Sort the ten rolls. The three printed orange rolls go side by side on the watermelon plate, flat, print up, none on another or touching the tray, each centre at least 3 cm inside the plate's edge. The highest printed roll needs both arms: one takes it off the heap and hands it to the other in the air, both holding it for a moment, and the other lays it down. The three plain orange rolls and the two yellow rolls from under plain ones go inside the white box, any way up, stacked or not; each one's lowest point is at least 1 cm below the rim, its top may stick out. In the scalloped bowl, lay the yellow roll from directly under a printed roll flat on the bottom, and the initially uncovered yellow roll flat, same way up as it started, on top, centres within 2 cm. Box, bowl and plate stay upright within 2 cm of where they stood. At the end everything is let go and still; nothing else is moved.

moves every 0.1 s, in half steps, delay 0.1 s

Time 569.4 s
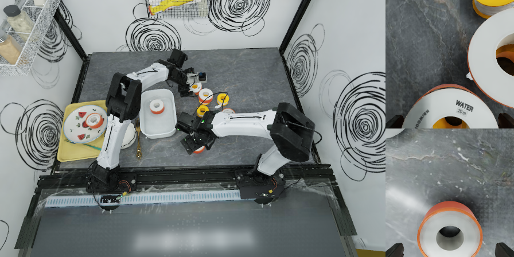C563 R503701333487597520583500555089 L502706409558579519499524403089

R500536502 L503512506
R504554499 L501512504
R512562496 L501512504
R514562496497498492500 L500512502
R510542497 L500510500500500502460
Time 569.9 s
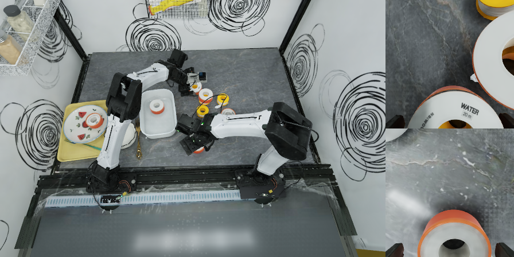C563 R502705334485597521583501556089 L503706409559578520499526403089

R510530497 L500504500502500502460
R511524494 L498498500502500500460
R515526494499498492500 L498498500502500500460
R517526492497498492500 L496482499500500500460
R519526493497500492500 L495466497
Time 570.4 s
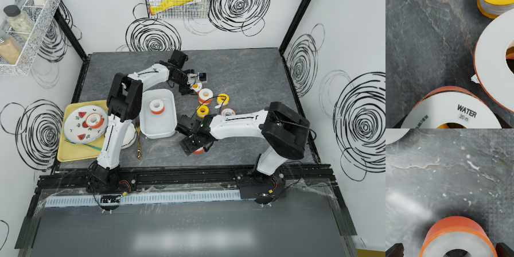C563 R501707334483596521583502556089 L503707410559578520499526403071

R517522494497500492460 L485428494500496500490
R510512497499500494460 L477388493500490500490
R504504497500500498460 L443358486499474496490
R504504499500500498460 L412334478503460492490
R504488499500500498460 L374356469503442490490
